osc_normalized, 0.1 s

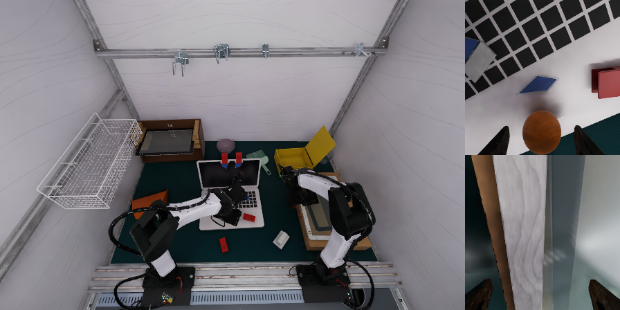R 285 -299 47, -1 -46 -89, -2 -89 46, 91. L 224 65 47, 16 -9 -98, -45 -89 1, 63. Camera -134 52 890, 66 0 -75, -1 -100 0

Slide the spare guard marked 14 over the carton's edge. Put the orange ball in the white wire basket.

[-0.011, 0.013, -0.024, 0.020, 0.013, -0.007, -0.95, 0.000, 0.000, 0.000, 0.007, 0.003, 0.000, 0.55]
